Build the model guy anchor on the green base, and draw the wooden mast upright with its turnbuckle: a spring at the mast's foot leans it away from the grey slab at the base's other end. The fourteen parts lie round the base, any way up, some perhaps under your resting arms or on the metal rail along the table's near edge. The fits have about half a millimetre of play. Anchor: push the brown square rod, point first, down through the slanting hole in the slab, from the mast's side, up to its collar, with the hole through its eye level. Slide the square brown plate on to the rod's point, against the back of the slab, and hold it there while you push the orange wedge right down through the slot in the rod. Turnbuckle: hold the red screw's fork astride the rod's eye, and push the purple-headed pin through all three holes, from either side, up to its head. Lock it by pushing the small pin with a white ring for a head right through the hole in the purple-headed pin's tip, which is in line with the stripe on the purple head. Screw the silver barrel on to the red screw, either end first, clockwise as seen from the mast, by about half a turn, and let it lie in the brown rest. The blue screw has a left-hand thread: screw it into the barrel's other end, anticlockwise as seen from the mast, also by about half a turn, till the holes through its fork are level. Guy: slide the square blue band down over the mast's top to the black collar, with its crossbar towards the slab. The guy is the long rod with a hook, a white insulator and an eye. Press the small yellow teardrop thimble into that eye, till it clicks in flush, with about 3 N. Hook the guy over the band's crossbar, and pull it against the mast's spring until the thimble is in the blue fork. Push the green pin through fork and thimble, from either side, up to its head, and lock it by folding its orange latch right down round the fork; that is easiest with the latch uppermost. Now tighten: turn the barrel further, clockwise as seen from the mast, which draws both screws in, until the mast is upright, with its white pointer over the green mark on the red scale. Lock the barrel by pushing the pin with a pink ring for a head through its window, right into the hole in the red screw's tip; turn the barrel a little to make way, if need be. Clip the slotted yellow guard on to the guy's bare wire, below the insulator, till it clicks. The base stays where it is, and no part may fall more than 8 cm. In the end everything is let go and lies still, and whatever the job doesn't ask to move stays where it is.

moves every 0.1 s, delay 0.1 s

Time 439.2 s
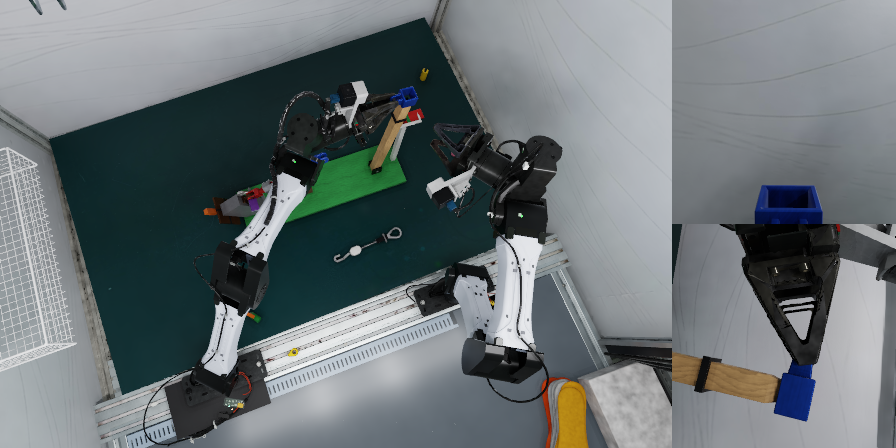C576 R543686341422512561488401504061 L524684358591475534535498406016

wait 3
L500501500
L500503500
L500506500
L500508500
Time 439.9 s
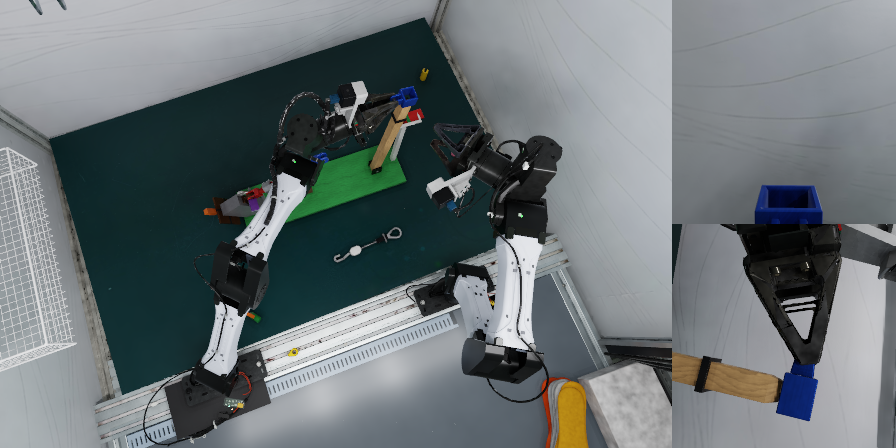C576 R543686341422512561488401504061 L524684358590474534535498406016

L500507500
L500504500
hold
hold
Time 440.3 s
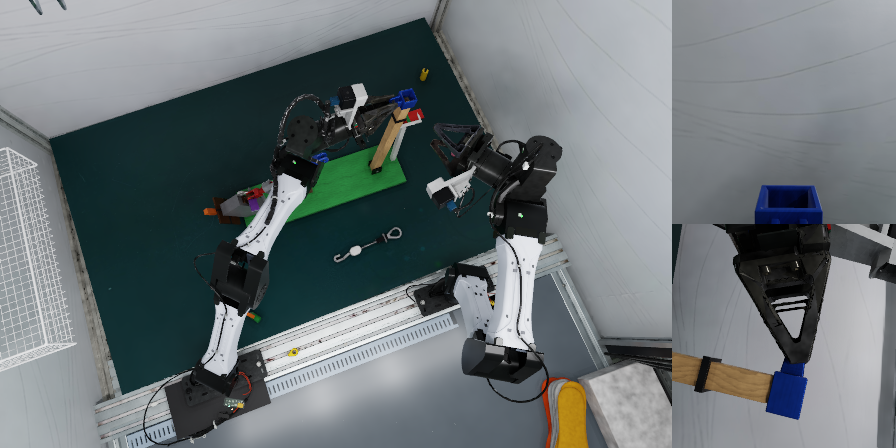C576 R543686341422512561488401504061 L524686358591474534535498406016

hold
hold
hold
hold
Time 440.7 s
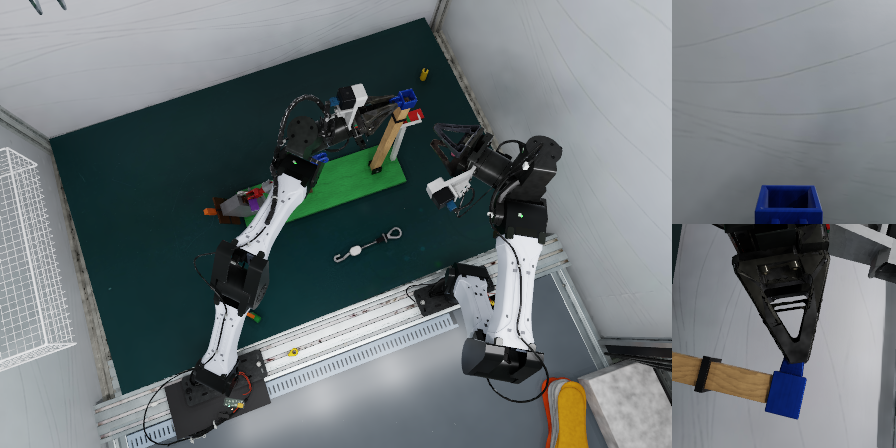C576 R543686341422512561488401504061 L524686358591474534535498406016

hold
L500505501498500501509
L501511502497500502500
L501515503496500502500
L502519504495501503500
L502524505494501503500
